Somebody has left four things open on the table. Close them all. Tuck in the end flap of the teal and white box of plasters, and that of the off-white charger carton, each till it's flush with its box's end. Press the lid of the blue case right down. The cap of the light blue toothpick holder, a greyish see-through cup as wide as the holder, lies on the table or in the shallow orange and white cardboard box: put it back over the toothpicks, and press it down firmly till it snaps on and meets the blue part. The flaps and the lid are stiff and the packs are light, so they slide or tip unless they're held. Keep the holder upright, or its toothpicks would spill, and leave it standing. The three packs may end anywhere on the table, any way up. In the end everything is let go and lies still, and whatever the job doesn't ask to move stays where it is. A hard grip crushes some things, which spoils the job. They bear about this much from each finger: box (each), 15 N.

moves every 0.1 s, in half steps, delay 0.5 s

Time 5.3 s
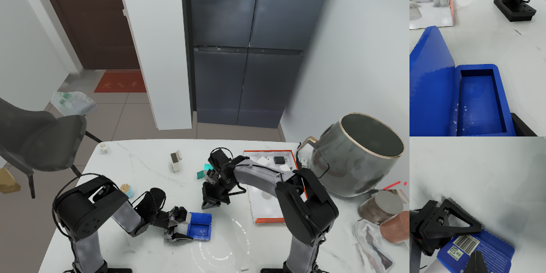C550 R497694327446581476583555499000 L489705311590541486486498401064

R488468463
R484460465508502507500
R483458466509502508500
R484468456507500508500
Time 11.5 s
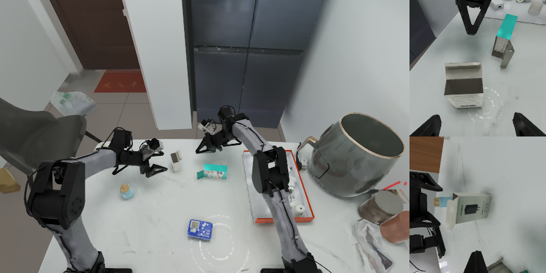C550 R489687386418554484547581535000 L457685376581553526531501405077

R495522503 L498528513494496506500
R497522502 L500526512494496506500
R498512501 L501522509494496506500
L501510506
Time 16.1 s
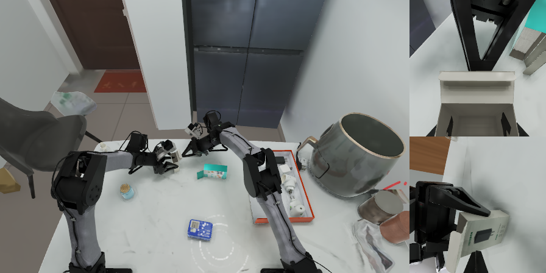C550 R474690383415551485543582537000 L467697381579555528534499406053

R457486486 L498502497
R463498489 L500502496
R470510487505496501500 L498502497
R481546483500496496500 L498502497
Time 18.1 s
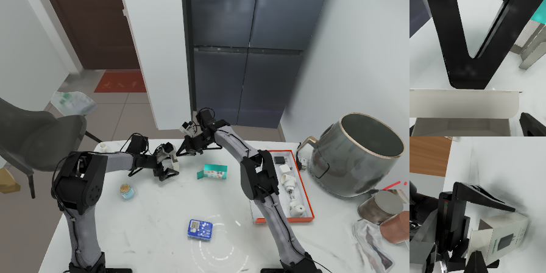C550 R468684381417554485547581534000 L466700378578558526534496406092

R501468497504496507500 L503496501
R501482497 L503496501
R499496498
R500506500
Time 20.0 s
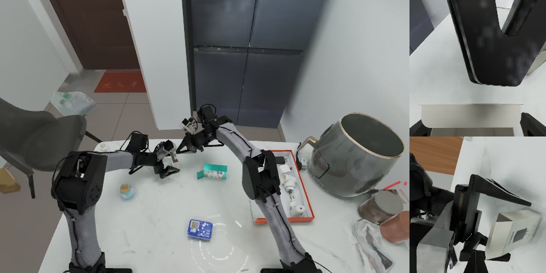C550 R469678379416551483543583536000 L467697381579555527533499406092

R499502503
R499502503
R499502503
R499502503
R501512506 L499502498498498501495
R504524511503500501500 L499502498498498501495
R505534513 L499502498498498501495
R505544513499500498500 L499502498498498501495
R505546509 L499502498498500501495
R505546504 L500500500498500501495
R501542502 L500500500498500501495
R501534502 L500500500498500501495
R501532502 L500500500498498501495
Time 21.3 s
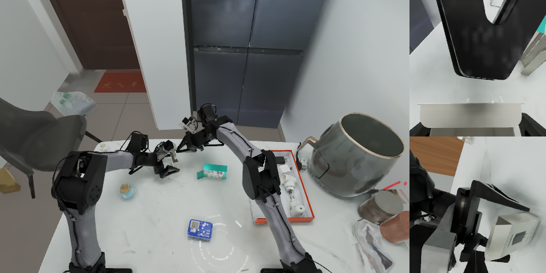C550 R469678381415550485542583538000 L467697380579555527533499406084

R501532502 L500500500498498501495
R503528501 L498500501500498500495
R503520501 L498500501500498500495
R502506499 L498500501500500500495
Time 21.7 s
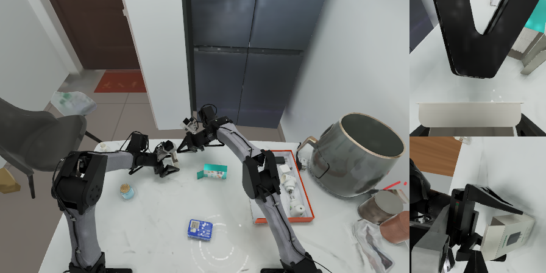C550 R469679381415551485543583537000 L467697380579555527533499406078

L500500500500500500495
R501496497 L500500500500500500495
R501494497 L500500500500500500495
R501496497 L498500501500500500495
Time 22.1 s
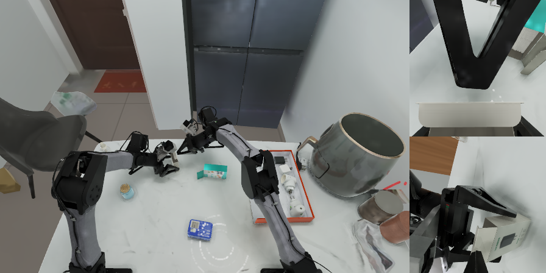C550 R469684382416551484543583536000 L467697380579555527533499406071

R501496497 L498500501500500500495
R501496497 L500500500500500500495
R501496497 L500500500500500500495
R501496497 L500500500500500500495
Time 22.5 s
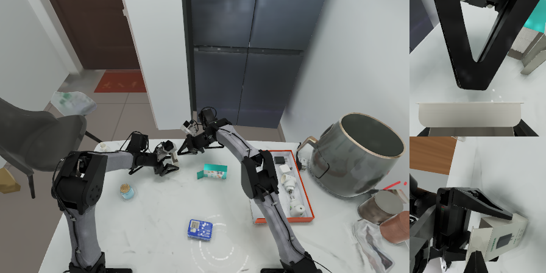C550 R469684382416551484543582536000 L467697380579555527533499406065

R501496497 L500500500500500500495
R499496498 L500500500500500500495
R501496497 L500500500500500500495
R502496499 L500500500500500500495
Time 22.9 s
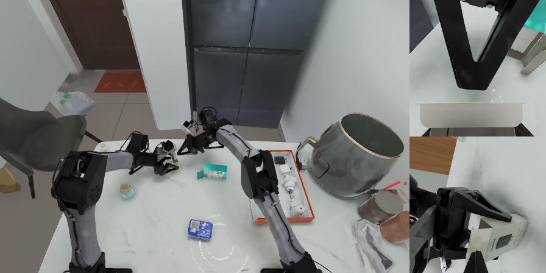C550 R469684382416551484543582536000 L467697380579555527533499406057

R500496500
R499496498 L500500500500500500508
R486492496
R473490493500502500500
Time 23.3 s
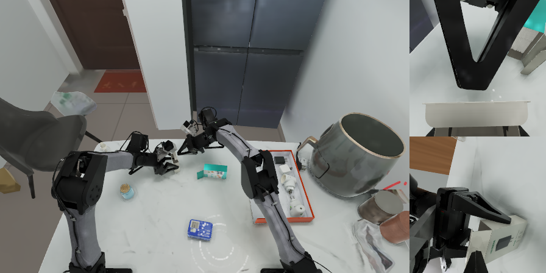C550 R469684382416551484543582536000 L467697380579555527533499406053

R462490490
R455492489
R455500489505502501500
R461508492507502500500
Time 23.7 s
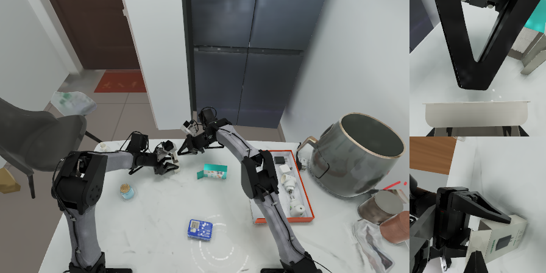C550 R470684382416551483543583536000 L467697380579555527533499406053

R475522496504502500500
R485524502505504497500
R496538505502506492500
R501554506500506488500
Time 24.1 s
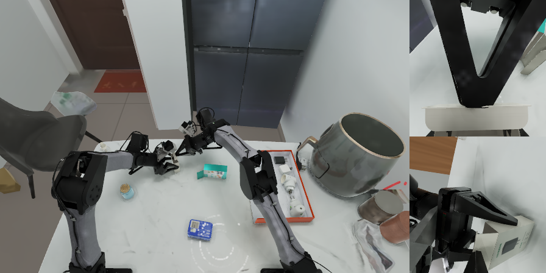C550 R466684380416551483543583535000 L467697380579555527533499406053

R507572508497506483500
R509594508493508481500
R509594508493508481500
R508592507493508481500
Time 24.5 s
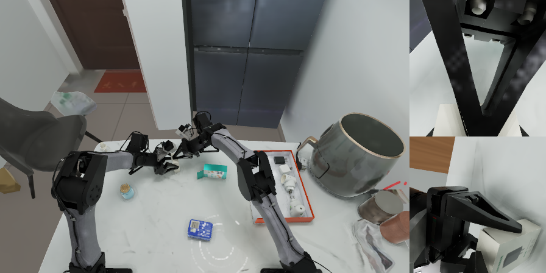C550 R464688379416551482543583535000 L467697380579555527533498406053

R504558502496504489500
R502524499498502497500
R509492499499500498500
R518462499
R527444507503500498500 L500500500500500500540
R537426520507502500500 L500500500500500500540
R531436521511502503500 L500500500500500500522
R521454513508502502500
R507470500
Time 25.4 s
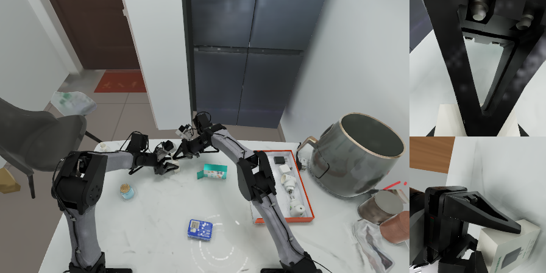C550 R465687378416551481543584534000 L467697380579555527533498406062

R498470497
R497470495505498501500
R495470496506498503500
R496470498506498503500
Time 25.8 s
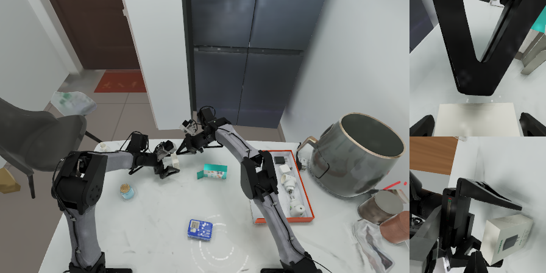C550 R470683382416552484545583534000 L467697380579555527533498406092

R495470499506498503500
R495480499
R495490499
R496498498
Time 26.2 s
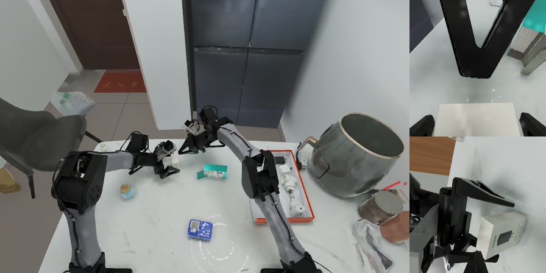C550 R471683382416552483545583533000 L467697380579555527533498406092

hold
hold
hold
hold
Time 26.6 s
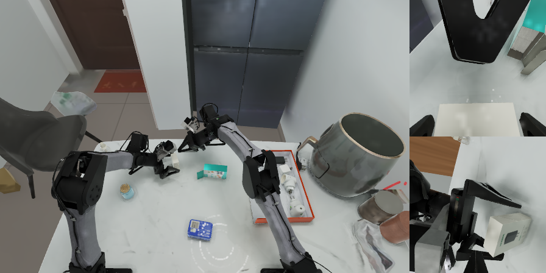C550 R470679382416551484544582536000 L467697380579555527533498406092

hold
hold
hold
R518490494504496500490 L482488485496502500500
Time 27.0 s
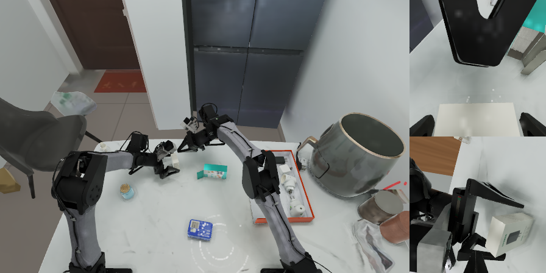C550 R470678381416551484544582536000 L467697380579555527533498406092

R536474486509492499500 L466476469494504501500
R564476484536478498518 L437448472501504502500
R584482482562464496518 L417414481510502501500
R596510491582456494532 L440390500544498509500
R598540499592452491519 L472388512574498520500
R602564497593450481527 L521408509596498530483
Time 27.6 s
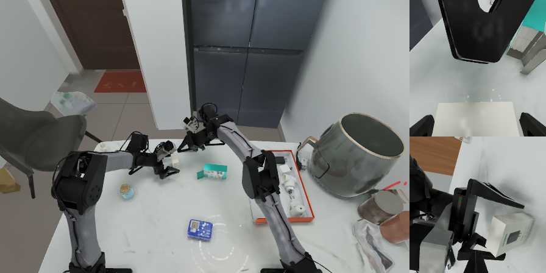C550 R470678380416552483543582539000 L466699379578557525533496406092

R605572497595448477518 L551422517612496537483
R624566495594452467510 L570436510618502540472
R644556493592456459500 L574436508621504541481
R642548490579468457500 L571450491615522542472
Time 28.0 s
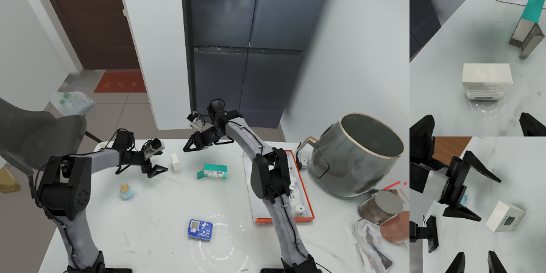C550 R482673377419556486532564570035 L454689377575557534537507407092

R633548490567476457500 L574466471606538547481
R575556494540486470500 L567484452590554547472
R526568497517494481500 L566506434573562550481
R503560505506500490500 L552506447554552538470
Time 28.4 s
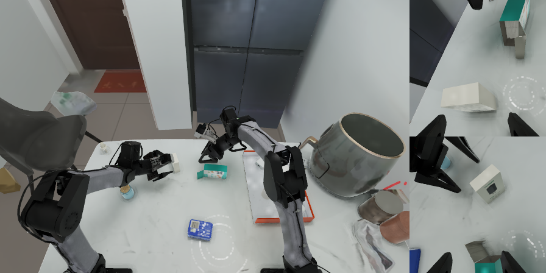C550 R502682371431572494516524596052 L467690370567553553520556419053

R501550502500502493500 L541502460539540528479
R504544500496502493500 L522494483527522515494
R507542500496502493500 L510492494518510508500
R509542499494504494500 L503492498512504505500
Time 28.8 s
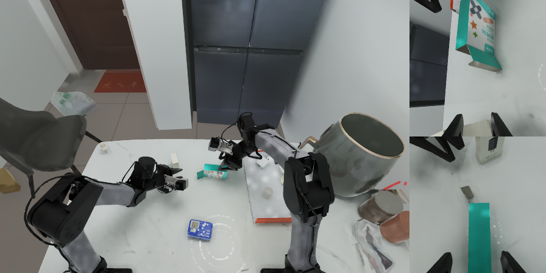C550 R514684369440580504510502599052 L477693360570550551488579440022

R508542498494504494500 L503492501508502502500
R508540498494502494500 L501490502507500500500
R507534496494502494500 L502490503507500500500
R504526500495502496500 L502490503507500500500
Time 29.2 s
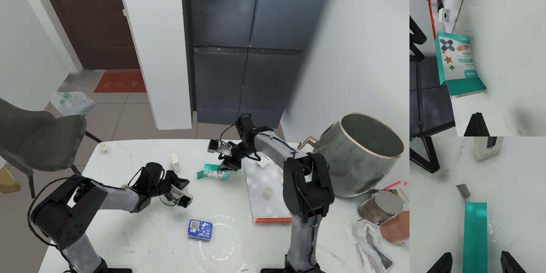C550 R513685369440580505509500600052 L482694355572551546470584454000

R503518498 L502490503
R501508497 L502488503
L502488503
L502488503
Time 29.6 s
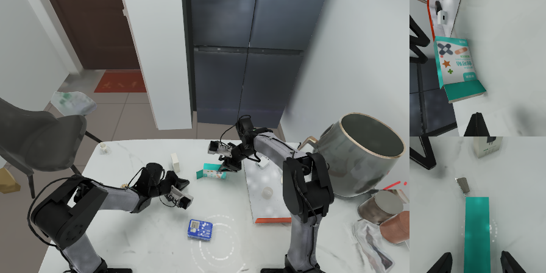C550 R514689369442581506510500600052 L482695355572552546468584456000

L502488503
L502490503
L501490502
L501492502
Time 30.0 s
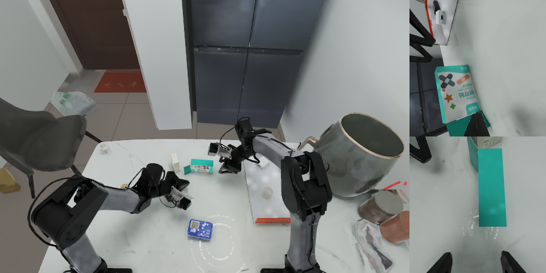C550 R514690369443582505510501599052 L482695355572552547467584456000

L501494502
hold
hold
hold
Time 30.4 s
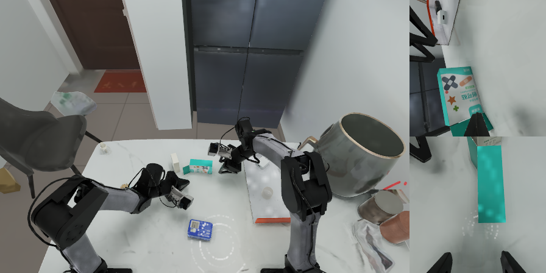C550 R514690369443582505510501599052 L482694355572551547468585457000

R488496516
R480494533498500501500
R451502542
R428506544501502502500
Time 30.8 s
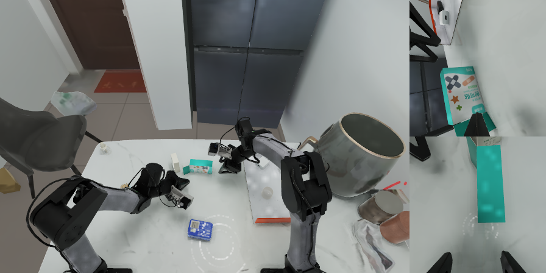C550 R514690369443582505511502599052 L482693355572550548468585458000

R413518525
R406526517
R423526519
R441520525505504501500
R460512527508502502495
R468506528508502502495
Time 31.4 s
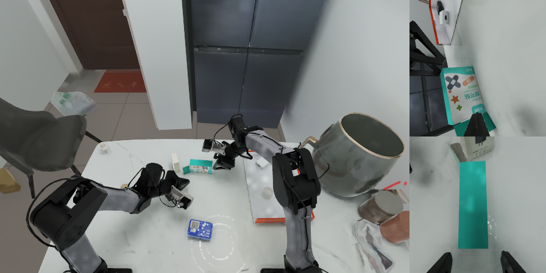C550 R504693374442582503510503600052 L482693355572550548468585458000

R477498525508502502495
R483494523508500502495
R490488522508500502495
R492488523508500502495
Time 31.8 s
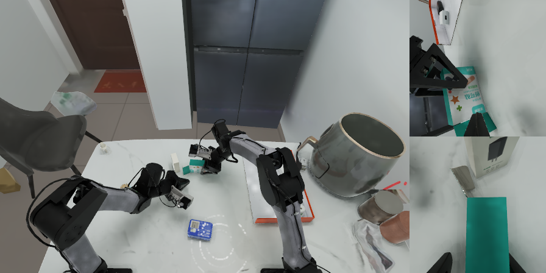C550 R494700373443582501509506599051 L482693355572550548468585458000

R493488520508500502495
R493488520508500502495
R494490517507500500495
R495494512505500501495
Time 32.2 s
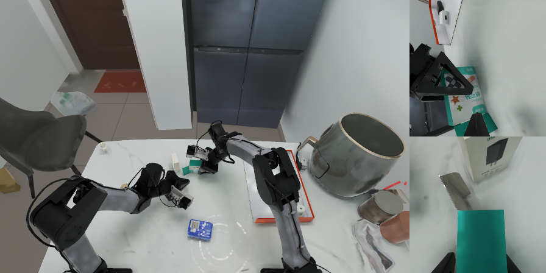C550 R492701374443582501509505599044 L482693355572550548468585458000

R499500505503500501495
hold
hold
hold
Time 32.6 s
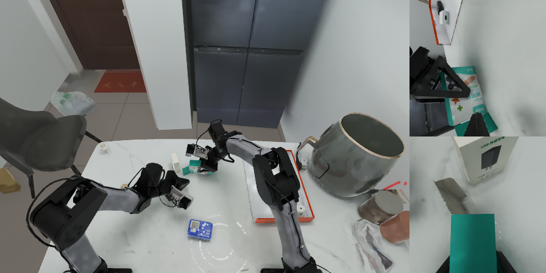C550 R491700376443582503509503600037 L482693355572550548468585458000

hold
R501504497
R501504497499500498495
R501504497499500498495
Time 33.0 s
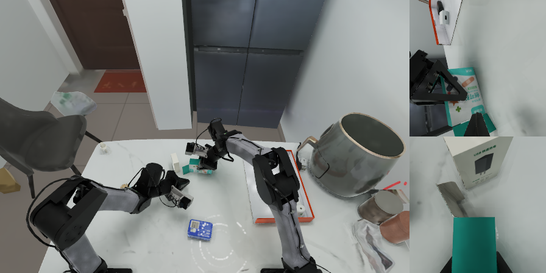C550 R491699376442582504509502600033 L482693355572550548468585458000

R501502497499500498495
R501502497497500499495
R502502496497500499495
R501502495497500499495
R501502495497500499508
R516496491500498500500
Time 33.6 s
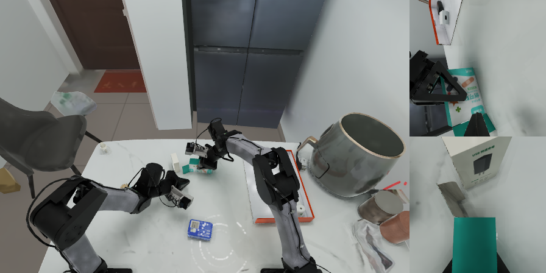C550 R491699377442582505509501600029 L482693355572550548468585458000

R529492486
R551492477
R569492467
R584494465
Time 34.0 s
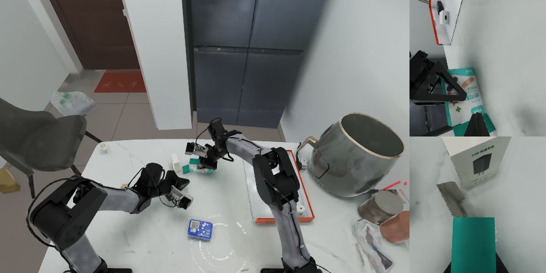C550 R491699377442582505509501600028 L482693355572550548468585458000

R587496466499502498500
R573500470499502498500
R560504472498502497500
R542504480
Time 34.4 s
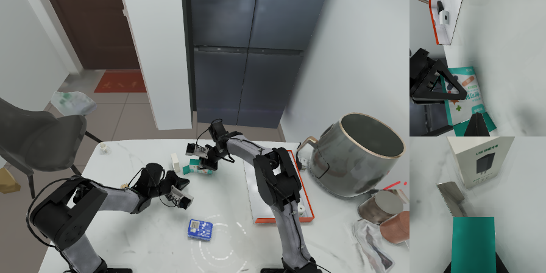C550 R495699375441581505508500600028 L482693355572550548468585458000

R533504481497500495500
R529504483496500493500
R529504483496502493500
R529504483496502493500
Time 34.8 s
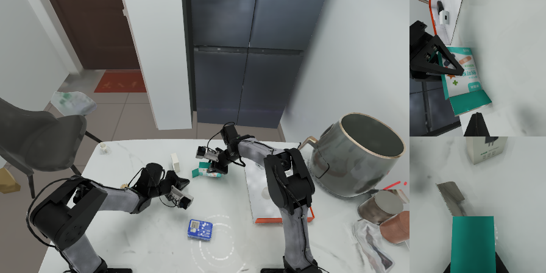C550 R503699372440580506510500600029 L482693355572550548468585458000

R529504483496502493500
R526502485494502494500
R519502489494502494500
R513502490495500496500
R508502491
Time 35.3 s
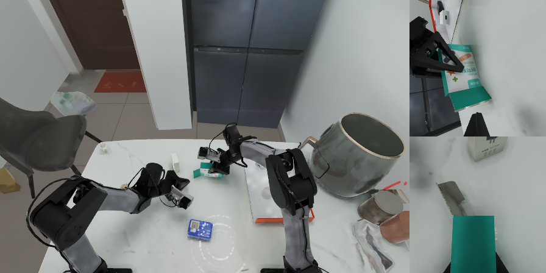C550 R504700371440580506509499600029 L483693355572550548468585458000

R505500493
R501500495
R500500496
hold
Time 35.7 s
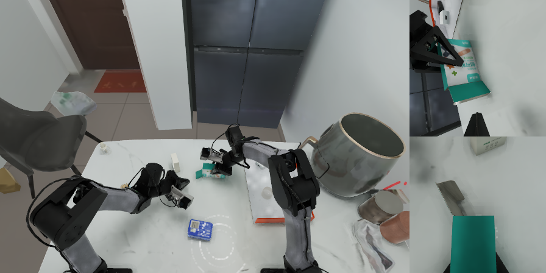C550 R506700371441580506510500600029 L483693355572550548468585458000

hold
L512508509499498498508
L527514519
L540524525
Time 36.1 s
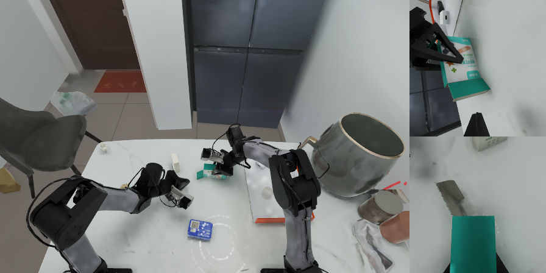C550 R507700370441581505509501600029 L483693355572550548468585458000

L543534526
L530530520498498501500
L518522515
L510512525
L508510534499498503500
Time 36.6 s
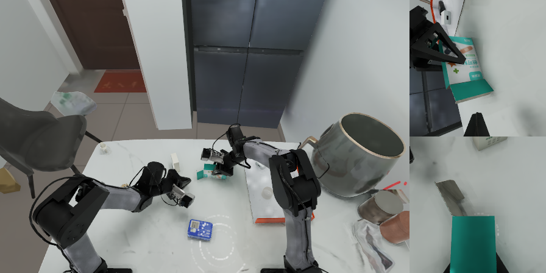C550 R507700370442581505509501600029 L487695358573550546468585458000

L509508548
L505512553
L495522551496498505500
L487526549496498505500
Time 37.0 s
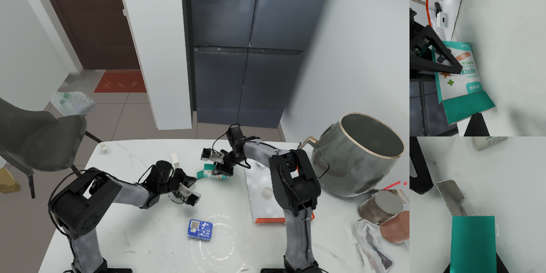C550 R507700370442581505509501600029 L490697360573550546468585458000

L490528543496498505500
L498526536496500505500
L515526526496500505500
L525526520496500505500
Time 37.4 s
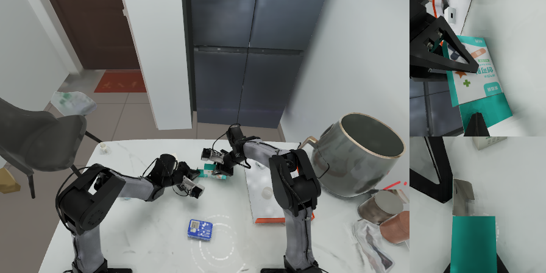C550 R507700370442581505510501600029 L493694369573548548470586459000

L539530508494498506500
L548536495494496506500
L567540473491500505500
L581542456491504505500
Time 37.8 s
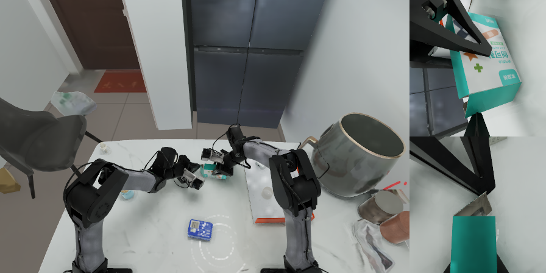C550 R507700370442581505510501600029 L494693376573548549471587460000

R496498505 L566538458490506503500
R491498508 L554534457489510502500
R483498510507498505500 L521528456490516499500
R481498511507498505500 L495526455492520498500
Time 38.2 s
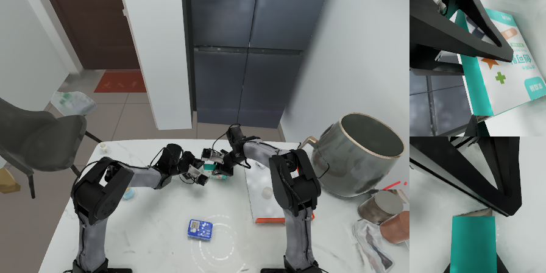C550 R508700370443582504510502599029 L499693379571547551471587460000

R481498511507498505500 L468524452492520498500
R483498510506498503500 L442520448490518499500
R483498507505498504500 L439496450497512499500
R484498509505498504500 L436464461504506495500
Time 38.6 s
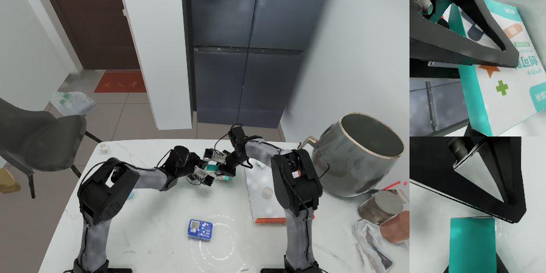C550 R510700369444583503511504599029 L502695379568549554471587460000

R490498510505500504540 L453456458507504496500
R495498512505500504540 L467462455505504497500
R498498513505502504527 L481476467506504499500
R498496513504502502505 L488488479504504500500
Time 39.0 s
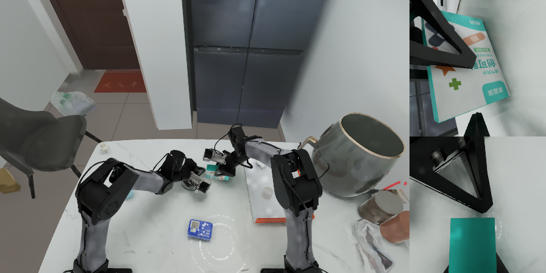C550 R509700369444583503511504599029 L495700372571553547467583455000

R499496510 L493498488
R501498506 L494500490
R501498506 L493500488
R500498504 L493500488
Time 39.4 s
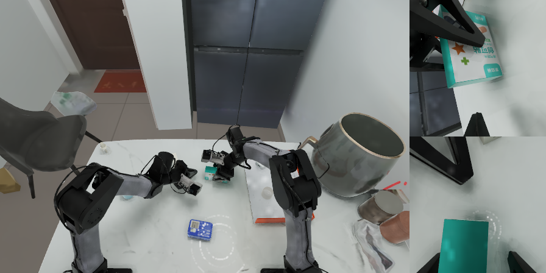C550 R508700368444582503510502600069 L489694367572551548469584456000

R499498503 L495496491
R498496504 L499490498
R498494504 L499490503
R498496504 L499494503
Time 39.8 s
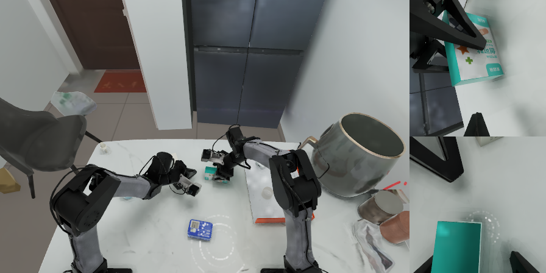C550 R507700369443582504510502599071 L489694366572551547468584456000

R498494504
R498494504
R499496503
hold
